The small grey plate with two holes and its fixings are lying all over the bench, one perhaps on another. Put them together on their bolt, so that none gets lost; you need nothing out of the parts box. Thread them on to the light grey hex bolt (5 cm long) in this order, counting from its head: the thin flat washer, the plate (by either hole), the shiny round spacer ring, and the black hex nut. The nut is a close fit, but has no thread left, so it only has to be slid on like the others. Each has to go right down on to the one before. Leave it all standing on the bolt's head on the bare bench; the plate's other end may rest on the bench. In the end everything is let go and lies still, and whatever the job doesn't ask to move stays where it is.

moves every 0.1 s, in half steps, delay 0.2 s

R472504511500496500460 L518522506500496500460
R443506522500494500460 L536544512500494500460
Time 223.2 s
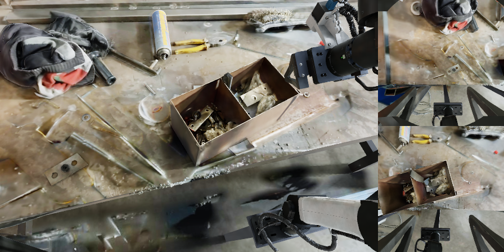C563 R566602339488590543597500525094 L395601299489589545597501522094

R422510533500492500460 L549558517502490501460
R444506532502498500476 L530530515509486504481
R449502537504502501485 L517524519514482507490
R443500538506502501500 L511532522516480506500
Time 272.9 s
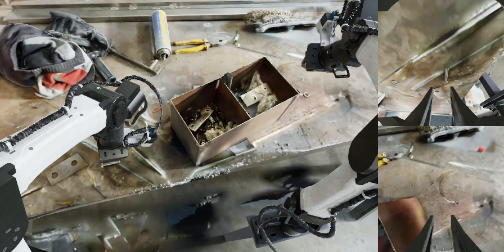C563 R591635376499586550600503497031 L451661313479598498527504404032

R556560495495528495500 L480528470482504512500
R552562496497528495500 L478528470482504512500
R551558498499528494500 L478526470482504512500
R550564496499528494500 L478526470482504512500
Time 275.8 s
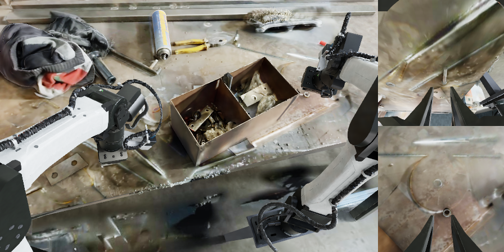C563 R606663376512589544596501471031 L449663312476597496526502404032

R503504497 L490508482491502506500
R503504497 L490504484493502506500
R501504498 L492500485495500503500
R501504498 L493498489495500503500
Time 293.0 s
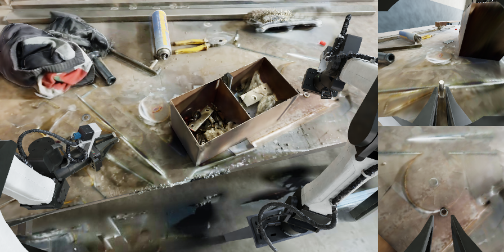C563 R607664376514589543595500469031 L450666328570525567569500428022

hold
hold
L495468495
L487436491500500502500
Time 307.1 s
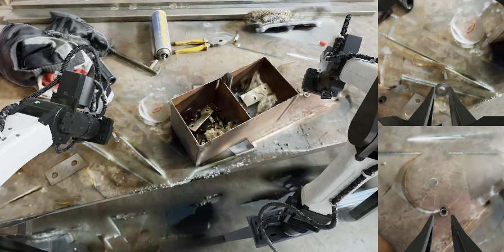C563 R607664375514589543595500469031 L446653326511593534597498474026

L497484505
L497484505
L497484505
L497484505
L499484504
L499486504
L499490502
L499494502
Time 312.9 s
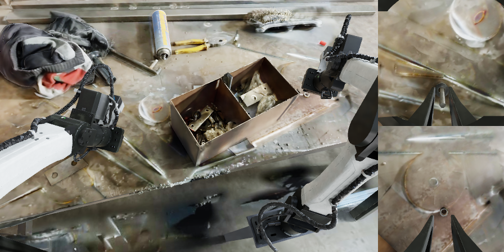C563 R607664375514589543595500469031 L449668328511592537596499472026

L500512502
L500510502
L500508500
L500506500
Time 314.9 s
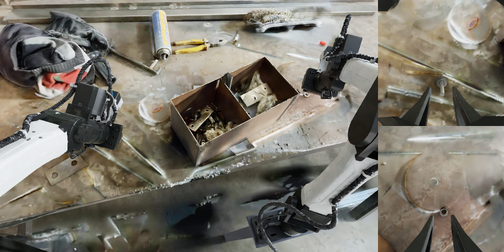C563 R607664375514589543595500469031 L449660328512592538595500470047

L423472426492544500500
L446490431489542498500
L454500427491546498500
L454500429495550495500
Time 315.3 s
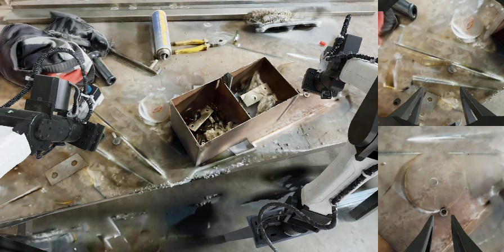C563 R607664375514589543595500469031 L437650324515591539591502459068

L461500433497544495500
L456500436497544495500
L460504436499550494500
L471504439498546492500
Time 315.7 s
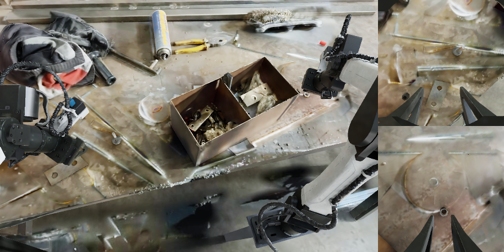C563 R607664375514589543595500469031 L427653317520592533583502444068

L472512441498542492500
L483514446498540490500
L488516449498538490500
L494514456496528491500
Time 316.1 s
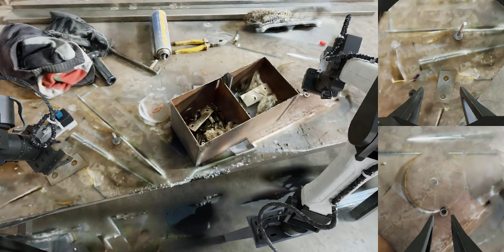C563 R607664375514589543595500469031 L419655312525592530572503431068

L506520464493522489500
L511522469491518488500
L510524473491514488500
L509520475493510487500
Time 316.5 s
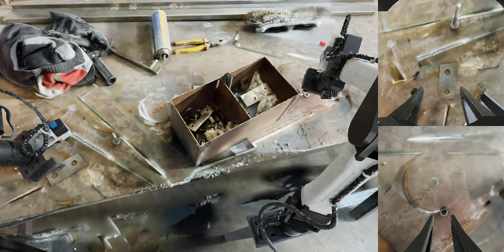C563 R607664375514589543595500469031 L415658309527592529563505423068

L509516479495508489500
L510510481495506489500
L511510487497504488500
L510510491497502488500
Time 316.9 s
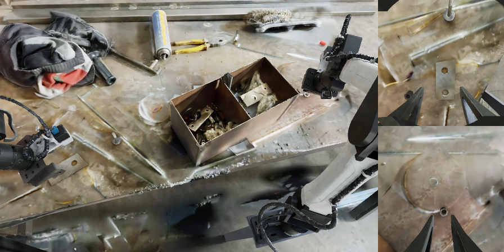C563 R607664375514589543595500469031 L414662307529592524559502420068

L510512491497502488500
L510506491497500488500
L510502491500500490500
L510498491500500490500
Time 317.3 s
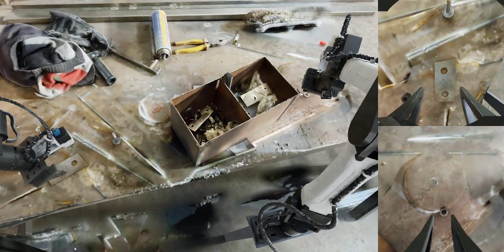C563 R607664375514589543595500469031 L414664307530592523558501419068

L510496491498500490500
L510494491498500490500
L510494491498500490500
L510494489498500490500
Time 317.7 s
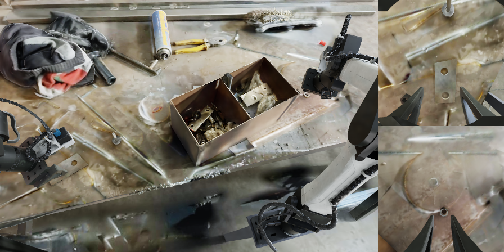C563 R607664375514589543595500469031 L414664307530592524558502419068

L510494491498500490500
L510494491498500490500
L510494491498500490500
L510494491498500490500
L510494489498500490500
L508494492498500490500
L506496492498500492500
L506496492499500494500
L506496492
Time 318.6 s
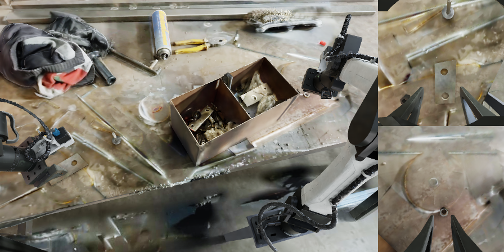C563 R607664375514589543595500469031 L415664307532592524559501419068

L506498492
L506498492
L506498492
L506498492
L506498492
L504498493
L504498491
L502500491
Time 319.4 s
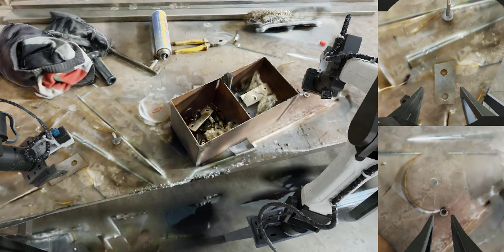C563 R607664375514589543595500469031 L415664307533591525559501419068

L502500491
L502500491
L504512491
L504524489
L502524491
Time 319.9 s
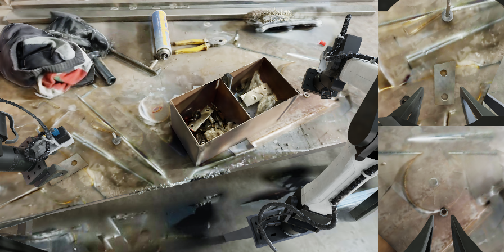C563 R607664375514589543595500469031 L415664307533591525559500419068

L500524500
L496522507504502501500
L496522509
L496522509
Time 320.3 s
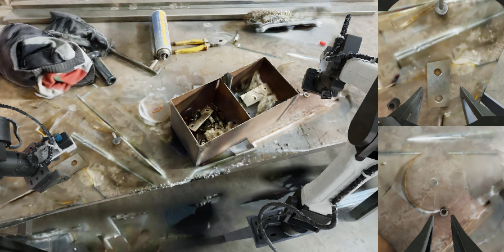C563 R607664375514589543595500469031 L416667304535591522559497419068

L496520511
L496518511
L496516509
L496516509
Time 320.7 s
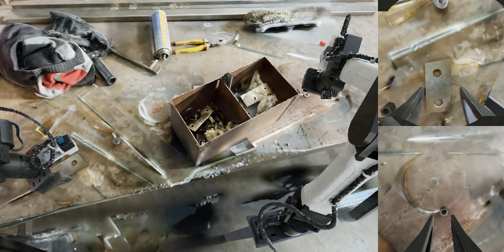C563 R607664375514589543595500469031 L416670304535591522558497419068

L498514509
L498512509
L498508509
L498508507
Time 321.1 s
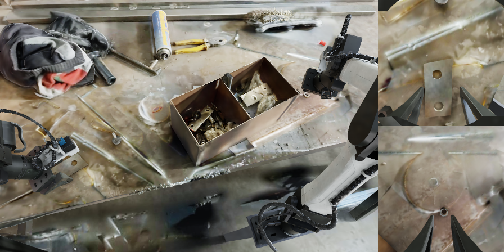C563 R607664375514589543595500469031 L416672304535591522558497419068

L498508507
L497508505
L497506505
L497506505
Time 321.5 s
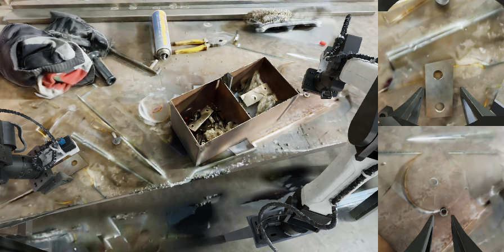C563 R607664375514589543595500469031 L416672304535591523558498419068

L497506505
L497508505
L497508505
L499506504
L499506502
L499506502
L499508502
L499510502
L499510502
L499510502
L499508502
L498508500
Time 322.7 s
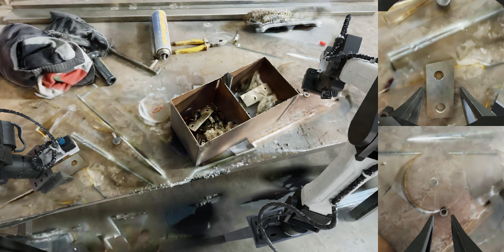C563 R607664375514589543595500469031 L416672305535591523558499419068

L498508500
L498508500
L498508500
L498508500
L498508500
L498504500
L498500499
L500500498496500501491
L500500498496500501491
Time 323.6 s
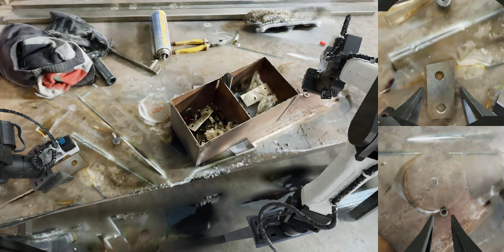C563 R607664375514589543595500469031 L416672305535591524558499419068

L498500500498500500482
L499500496496500501482
L499500496496500501482
L499500496496500501482
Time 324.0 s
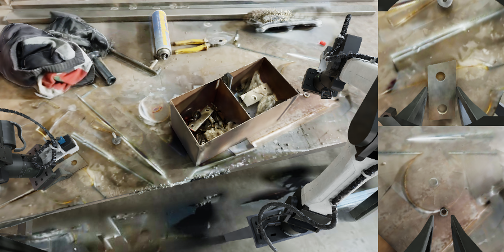C563 R607664375514589543595500469031 L416672306535590525558500418053

L499500496496500501491
L499500496496500501491
L501470498496496501491
L502442500496492501490
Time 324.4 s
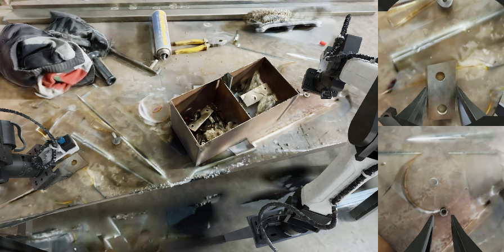C563 R607664375514589543595500469031 L416672306535590525558500418052

L507418504498480500490
L512396516502468500490
L520388524508458500490
L529394528508450498490
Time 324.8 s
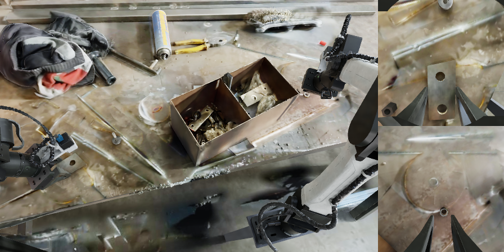C563 R607664375514589543595500469031 L416669305534591523561497421052

L532406531505444497490
L533412535505440497490
L533412544510438498490
L532410548514436499490
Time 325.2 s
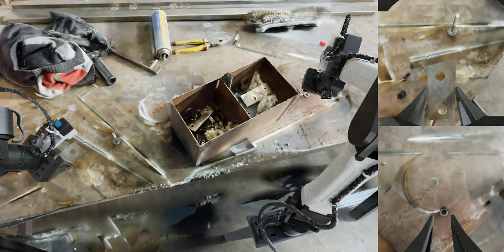C563 R607664375514589543595500469031 L421658308529591530575497434052

L533412552516434498490
L532414558518432500490
L518426551518446500490
L513440554520450499490
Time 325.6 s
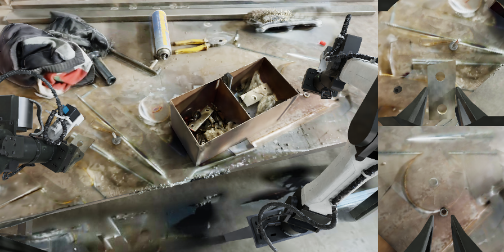C563 R607664375514589543595500469031 L429652312521592533589496454052

L511452555521454501490
L509458555523460501490
L510464559525470500490
L504466559527476500490
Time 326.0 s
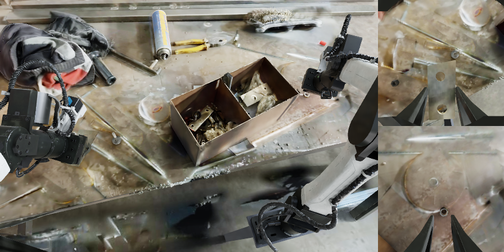C563 R607664375514589543595500469031 L433650314513593536596497473052

L502468559527480502490
L505470554525484502490
L504472552525486500490
L501474549525488500490
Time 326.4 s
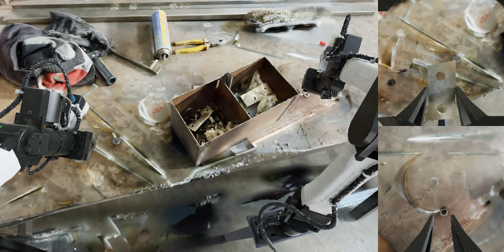C563 R607664375514589543595500469031 L434652317510592537598497481052

L501476547525492500490
L500478543523494501490
L501478537521494501490
L500474533519494502490
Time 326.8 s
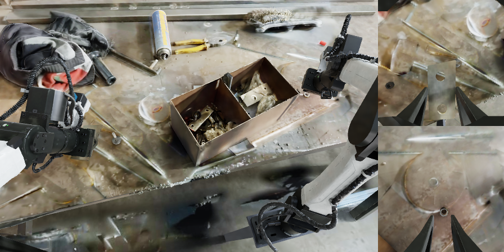C563 R607664375514589543595500469031 L435653319509592539599498484052

L499472531519494502490
L499470531519494502490
L499470531519494502490
L500470533521494501490
L500470533521494501490
L499470531519494502490
L501470529519494502490
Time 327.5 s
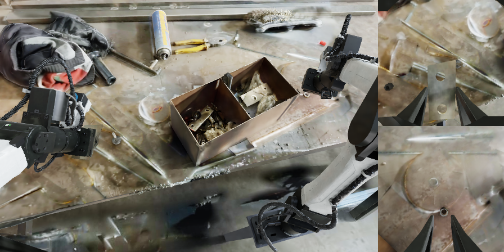C563 R607664375514589543595500469031 L435653320509591539599498484052

L501470529519494502490
L501470529519494502490
L501470529519494502490
L501470529519494502490
L501470529519494502490
L501470529519496502490
L501470529519496502490
L500472527516496500490
L500474525516496500490
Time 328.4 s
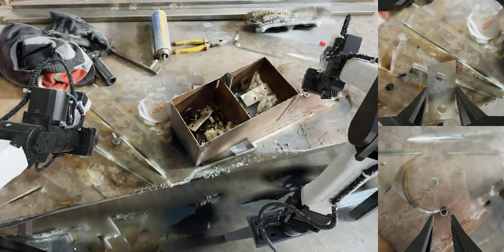C563 R607664375514589543595500469031 L435653320508591541599498484052

L499474523516496500490
L499474523516496500490
L499474521515496501490
L499474521515496501490
